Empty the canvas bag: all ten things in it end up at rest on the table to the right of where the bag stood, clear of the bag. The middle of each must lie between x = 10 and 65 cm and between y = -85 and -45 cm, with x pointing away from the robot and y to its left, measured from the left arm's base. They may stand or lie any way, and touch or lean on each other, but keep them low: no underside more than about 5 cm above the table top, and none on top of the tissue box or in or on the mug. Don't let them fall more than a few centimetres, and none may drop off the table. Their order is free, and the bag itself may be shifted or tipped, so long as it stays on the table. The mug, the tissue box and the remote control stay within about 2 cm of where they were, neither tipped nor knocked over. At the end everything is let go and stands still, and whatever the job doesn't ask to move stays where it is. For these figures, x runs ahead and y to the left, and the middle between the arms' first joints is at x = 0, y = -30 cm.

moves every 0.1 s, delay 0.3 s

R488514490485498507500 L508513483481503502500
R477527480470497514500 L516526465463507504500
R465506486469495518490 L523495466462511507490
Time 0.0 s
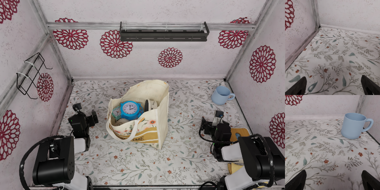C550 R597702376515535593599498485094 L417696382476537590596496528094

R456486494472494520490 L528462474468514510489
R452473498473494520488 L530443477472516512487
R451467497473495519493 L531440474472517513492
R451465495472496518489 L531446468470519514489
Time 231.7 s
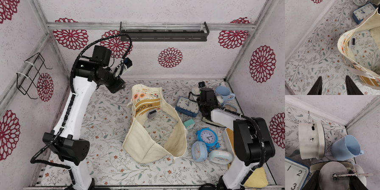C550 R596690406541550576585448488049 L474639383535580549563518425041

R504502498
R502502499
R501502499
hold
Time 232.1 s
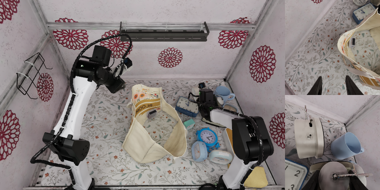C550 R597692406544551574584448486049 L474639383535580549563518425041

hold
hold
R500501499499500500514
R500501499499500500514
R500501499499500500511
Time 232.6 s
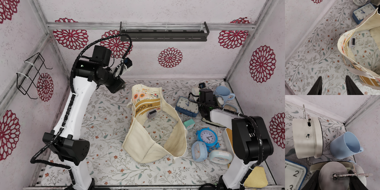C550 R598692406545550574584447485049 L474639383535580549563518425041

R499503500
R498503500
R498502500
R495497495
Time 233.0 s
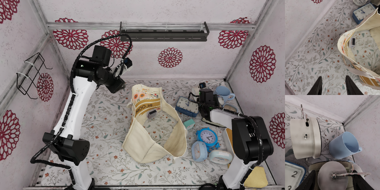C550 R598691406546550574583447484062 L474639383535580549563518425041

R492491490
R485491474491497504500
R481490460484496506500
R467481449485492510505
R456474445487488513505
R449464444488486515500
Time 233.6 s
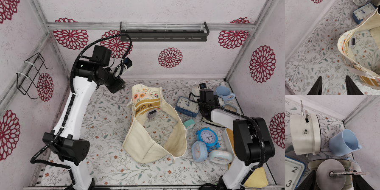C550 R598690402546553571583447486062 L474639383535580549563518425041

R448459443488486515500
R448457443486486515491
R449457441485486514491
R450460439484485513488
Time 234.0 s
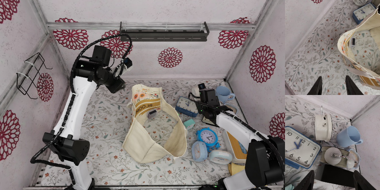C550 R586678389532563571590456499066 L474639383535580549563518425041

R450463437483484512492
R448465438484483511485
R447465440485482510488
R439467447488481509483
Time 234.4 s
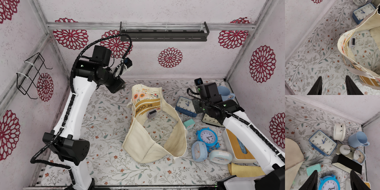C550 R569658376511569571594469515053 L474639383535580549563518425041

R432470455491481509488
R422490466494482508490
R417507474496484507500
R425534487497489504500
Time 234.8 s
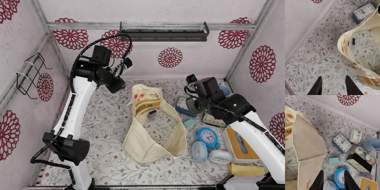C550 R549641362488572568592482535032 L474639383535580549563518425041

R431546501500494503500
R447559517504500501500
R456565527506503501500
R468563537510505503515
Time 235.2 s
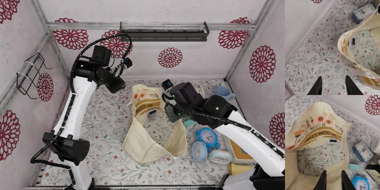C550 R523643354471573562584488553025 L474639383535580549563518425041

R474558543513506505515
R483558546513506505530
R490559548513506504522
R499558546512506502530
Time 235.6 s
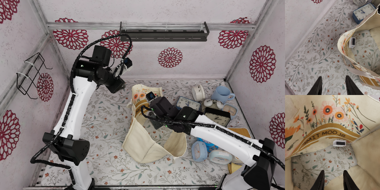C550 R512667361475573564585484551035 L474639383535580549563518425041

R503555541511505500519
R504549530507504498523
R507545522504503496514
R505528513502502497507
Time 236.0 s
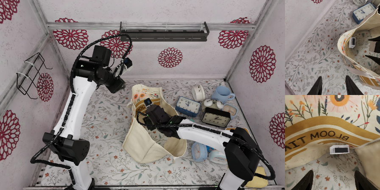C550 R511690374480568571588481544074 L474639383535580549563518425041

R504515506
R502505501
R502504499
R503506498
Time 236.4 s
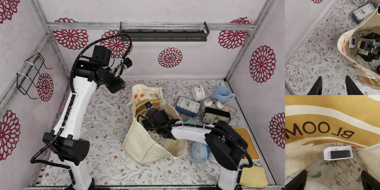C550 R513703380484566573589478540092 L474639383535580549563518425041

R503507498
R503506498
R502505498
R501504498
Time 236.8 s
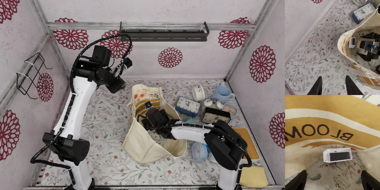C550 R513702381484565574589477539092 L474639383535580549563518425041

R500503499
R500502499
R500502499
hold
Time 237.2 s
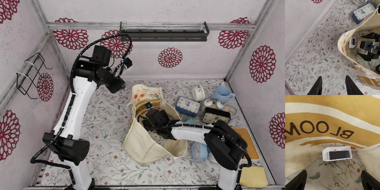C550 R513703381484565574589476539092 L474639383535580549563518425041

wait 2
R498505504501498502500
R496509509501496504500
R494513514500497504500
R493513519500498503500
R491510521500499503500
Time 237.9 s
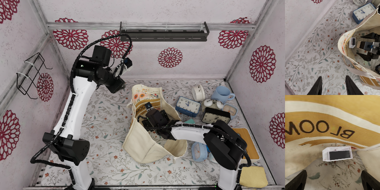C550 R513704381484565574589476540092 L474639383535580549563518425041

R488504523501500504500
R487496522502500505500
R488493518502500505500
R490491512502499504500
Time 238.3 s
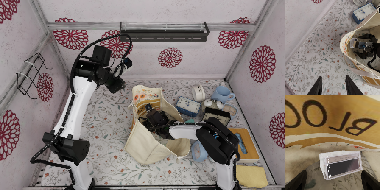C550 R514713384486567572588476540092 L474639383535580549563518425041

R491491509502499504500
R492490507502499504460
R492490507502499504460
R492490507501499504468
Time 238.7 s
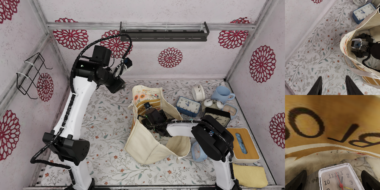C550 R513714388486567573589476539092 L474639383535580549563518425041

R492492505501498504483
R494492505501499503484
R497494504501499502484
R498494503
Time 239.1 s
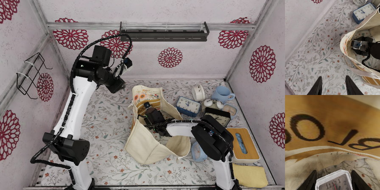C550 R512713389485566573589476540058 L474639383535580549563518425041

R499496502
R499495495499501500490
R499493489
R500490482497501499490
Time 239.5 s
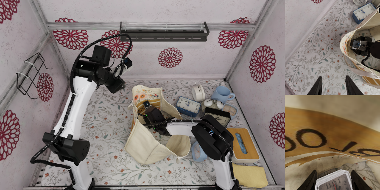C550 R511713389483566573589478540058 L474639383535580549563518425041

R502487476496502498490
R501483473496502498490
R501480473496501499490
R503484481498502499490
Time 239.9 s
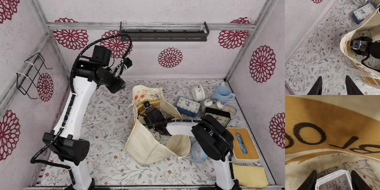C550 R511713388484568571589478540058 L474639383535580549563518425041

R506490487498502499490
R506494491
R505494492
R504493493
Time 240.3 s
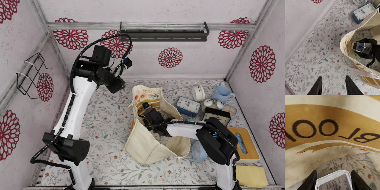C550 R510710383484571569589479542058 L474639383535580549563518425041

R503492494
R503492494
R502495495
R503500496
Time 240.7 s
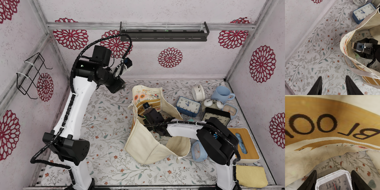C550 R511710382485572568589480541058 L474639383535580549563518425041

R503504498
R502504499
hold
hold
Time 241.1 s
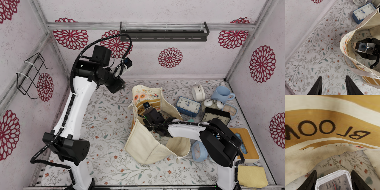C550 R511707381485571569589480541058 L474639383535580549563518425041

hold
R498507498
R497514495499500500490
R496518494
R494519495
R495516498
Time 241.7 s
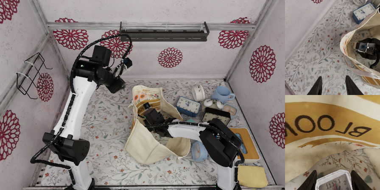C550 R512708380486571569589479540058 L474639383535580549563518425041

R497514500
R499513501499501500527
R500512502499501500527
R500512501499500499520
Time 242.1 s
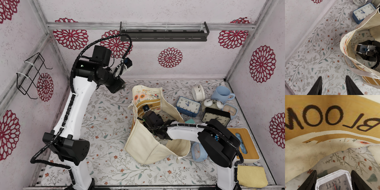C550 R510710378485571568589480541058 L474639383535580549563518425041

R500513501
R501512500
R501509500
R503500495494498499500
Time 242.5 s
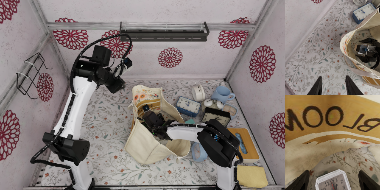C550 R510710379485571569589480540084 L474639383535580549563518425041

R505494491490496498500
R507492485484493497500
R505485483481491497500
R506482483480491498500
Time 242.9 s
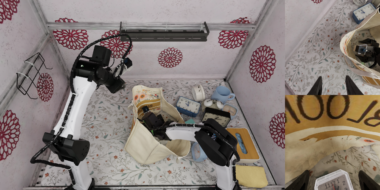C550 R510714378486573567589479541084 L474639383535580549563518425041

R507483481479490498500
R506487483484492499500
R505489486489494500500
R502489490494496501500
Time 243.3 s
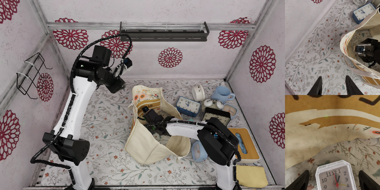C550 R512715374486584552586483549084 L474639383535580549563518425041

R500486495497497502500
R499484498499497502500
R499483499499497502500
R499484500
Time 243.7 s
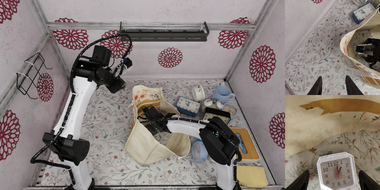C550 R514716370486590542583487554084 L474639383535580549563518425041

R498487502
R499494501
hold
R500502499
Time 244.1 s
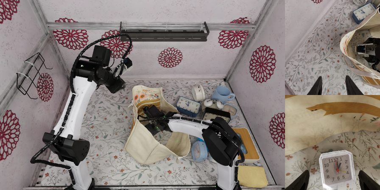C550 R514712370484590541582489556084 L474639383535580549563518425041

hold
hold
hold
hold
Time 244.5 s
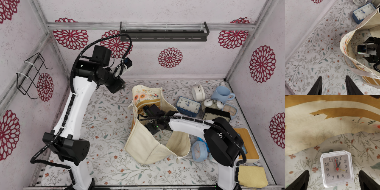C550 R513711370483590541582489556084 L474639383535580549563518425041

R500506504
R501512508
R500517510500500499500
R498522511499501498500
R497524509498500497500
R497522507498500498500
R498516505
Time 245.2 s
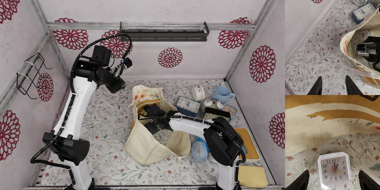C550 R514712372484590541582489556084 L474639383535580549563518425041

R499512504
R499510503499500499460
R499510502499500499460
R500511502499500499476
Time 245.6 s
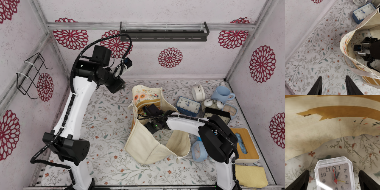C550 R513716373485590540582489556084 L474639383535580549563518425041

R501511500499500499480
R502511499499500499480
R502511499498500499480
R502511499
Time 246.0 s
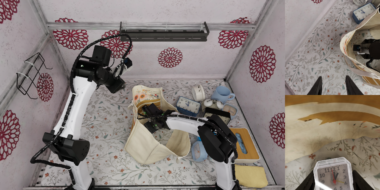C550 R512715374485590541582489556061 L474639383535580549563518425041

R503510498
R503508494498502499490
R503506489498504500490
R503501482498507502490
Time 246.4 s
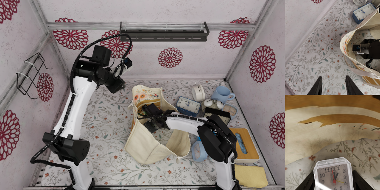C550 R512715375484590542582489556061 L474639383535580549563518425041

R502496476498509504490
R504493472497509504490
R503489469496508504490
R502489472495505503490
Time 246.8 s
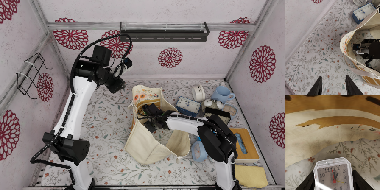C550 R512715375484588544584489553061 L474639383535580549563518425041

R502490477495503502490
R502490483496502501490
R502490484497501501490
R502490484497501501490
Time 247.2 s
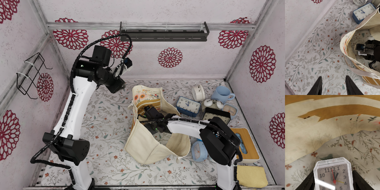C550 R512715371484588545588492547061 L474639383535580549563518425041

R502491484497501500490
R501491487
R500491494
R499490501
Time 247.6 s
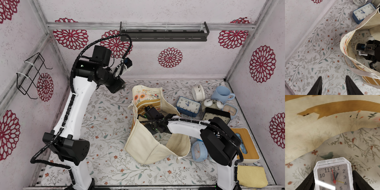C550 R513715369484589543589494546061 L474639383535580549563518425041

R498491505503500502490
R497492506504500502490
R497493506503500502490
R497495506503500502490
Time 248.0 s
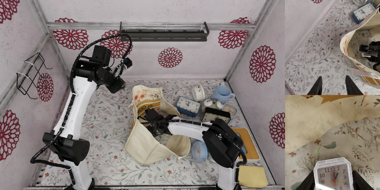C550 R514714365485591539589495546061 L474639383535580549563518425041

R498497505
R498498505
R499498504
R501499502
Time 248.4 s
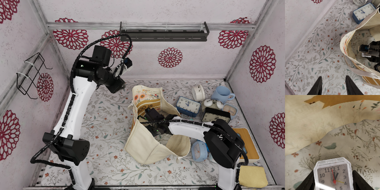C550 R513713366484590540589495546061 L474639383535580549563518425041

hold
hold
hold
R505493480496496499490
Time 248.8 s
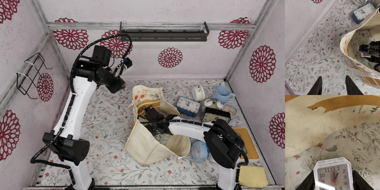C550 R512713366483589541589496546061 L474639383535580549563518425041

R510485460492493499490
R515463450492491499490
R514446447492490499490
R514434457493490500490
R515431465493491499490
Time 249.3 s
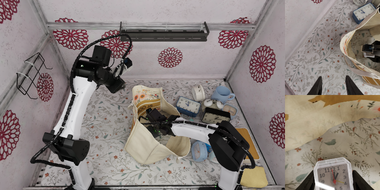C550 R515709362482590540588496547061 L474639383535580549563518425041

R513429474493492499490
R513430477492492499490
R514431481492492499490
R514432483492492499490
